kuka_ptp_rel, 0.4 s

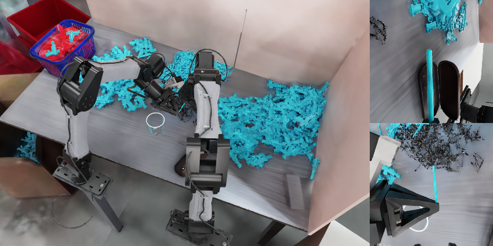R joints 23 95 90 -61 -15 35, 338 -35 208, 25 40 -88, -9 -90 -44, 24. L joints -13 111 78 -47 56 -3, 341 17 117, -9 -82 -57, -21 -54 81, 3. Camera -234 -290 1001, 51 24 -83, 42 -91 0

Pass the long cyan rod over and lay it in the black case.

R: PTP_REL {A1 0.15, A2 0.11, A3 0.15, A4 -0.15, A5 0.10, A6 0.34}
R: GRIP(24.4)
L: PTP_REL {A1 -0.46, A2 -0.19, A3 -1.29, A4 1.40, A5 0.53, A6 -0.93}
L: GRIP(0.4)
